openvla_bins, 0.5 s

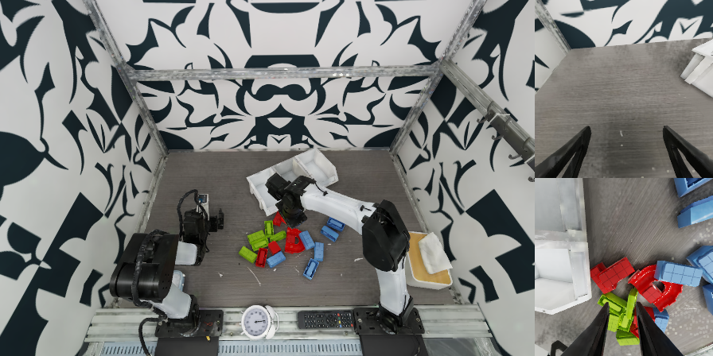R 81 149 881, 2 43 90, 53 76 -38, 33. L -231 129 936, -1 -41 91, 100 4 3, 92. Camera 884, -1 -61 -79

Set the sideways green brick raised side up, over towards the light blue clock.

106 134 130 117 125 145 89 128 128 128 128 128 128 255
